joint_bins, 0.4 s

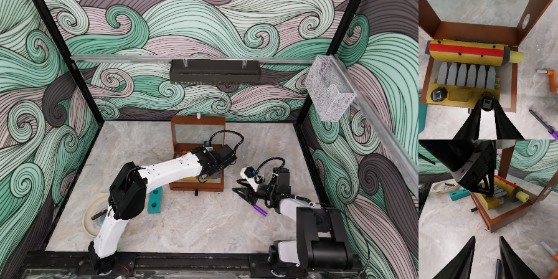R joints -1 76 21 11 -58 -34, 268 -171 110, 41 84 -36, 89 -46 -6, 39. L joints -55 124 106 -56 -29 -56, 334 -50 120, 53 6 -85, 8 -100 -2, 22. Camera -172 -52 900, 66 0 -75, 0 -100 1

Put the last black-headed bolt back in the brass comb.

125 120 130 117 150 179 102 128 129 127 130 128 128 0
